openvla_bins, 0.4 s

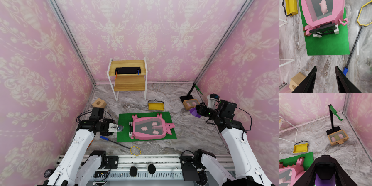R 421 101 674, -4 -21 98, 96 26 9, 40. L -179 241 675, 35 34 87, -9 94 -33, 47. Camera 797, 0 -63 -77

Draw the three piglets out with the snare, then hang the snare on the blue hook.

159 118 149 150 131 107 81 107 144 129 110 115 150 124
